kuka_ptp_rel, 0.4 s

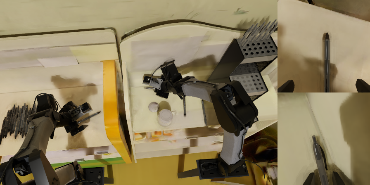R joints 27 116 68 -9 -10 -44, 407 -62 6, 39 41 -82, 90 -34 26, 27. L joints 16 76 39 -37 30 80, 256 302 52, 34 -41 -85, -89 -42 -16, 91. Camera -37 50 876, 44 -2 -90, -7 -100 -1

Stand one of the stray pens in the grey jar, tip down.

R: PTP_REL {A1 0.38, A2 -1.69, A3 -1.21, A4 0.78, A5 -0.28, A6 0.05}
R: GRIP(26.5)
L: PTP_REL {A1 -0.06, A2 -0.02, A3 0.14, A4 -0.01, A5 -0.02, A6 0.02}
L: GRIP(92.0)
